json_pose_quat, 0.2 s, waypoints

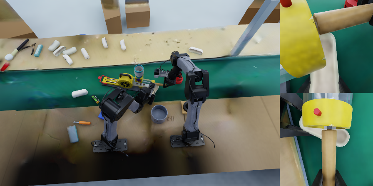R 363 -138 62, -12 38 -92, 95 -22 -22, 18. L 333 -47 6, 64 -49 -59, -60 -80 1, 35. Camera -193 49 982, 48 -1 -88, -6 -100 -2
{"right": {"position": [0.363, -0.138, 0.062], "rotation": [0.193, -0.780, -0.592, -0.067], "gripper": 0.018}, "left": {"position": [0.333, -0.047, 0.006], "rotation": [0.146, 0.847, -0.279, 0.428], "gripper": 0.035}}

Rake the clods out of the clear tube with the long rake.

{"right": {"position": [0.365, -0.138, 0.058], "rotation": [0.159, -0.790, -0.592, -0.027], "gripper": 0.000}, "left": {"position": [0.332, -0.046, 0.005], "gripper": 0.000}}
